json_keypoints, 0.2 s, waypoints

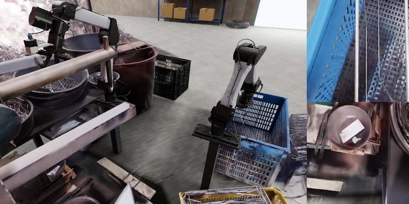R 278 -359 716, 48 -1 -88, -2 -100 0, 95. L -410 374 350, -48 -14 -87, -28 96 0, 6. Camera 744 374 1013, -75 -40 -52, -47 88 0
{"right": {"points": [220.0, -357.8, 821.1, 279.2, -301.9, 715.9, 276.5, -416.5, 715.9]}, "left": {"points": [-353.1, 391.1, 453.7, -414.0, 386.9, 349.6, -406.5, 361.6, 349.6]}}

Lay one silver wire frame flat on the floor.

{"right": {"points": [219.9, -357.8, 821.1, 279.1, -301.8, 715.9, 276.4, -416.4, 715.9]}, "left": {"points": [-351.0, 390.4, 451.3, -412.8, 394.3, 346.2, -400.3, 352.1, 346.5]}}
